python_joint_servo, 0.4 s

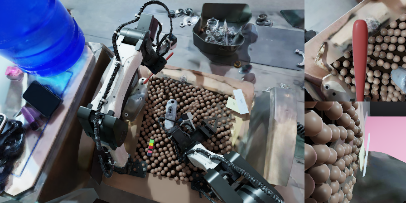R joints 49 94 21 0 74 -17, 254 -151 52, 78 -56 -27, 22 -16 96, 92. L joints -8 111 112 -73 11 31, 424 109 206, 27 -24 -93, -64 -77 1, 10. Camera 87 17 776, 30 15 -94, 19 -98 -10
right.servo_j([0.861, 1.643, 0.366, 0.002, 1.286, -0.305])
right.gripper.move(0.092)
left.servo_j([-0.135, 1.944, 1.963, -1.279, 0.200, 0.533])
left.gripper.move(0.010)

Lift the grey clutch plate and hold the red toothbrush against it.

right.servo_j([0.844, 1.641, 0.354, 0.038, 1.289, -0.332])
right.gripper.move(0.094)
left.servo_j([-0.135, 1.944, 1.963, -1.279, 0.199, 0.533])
left.gripper.move(0.000)
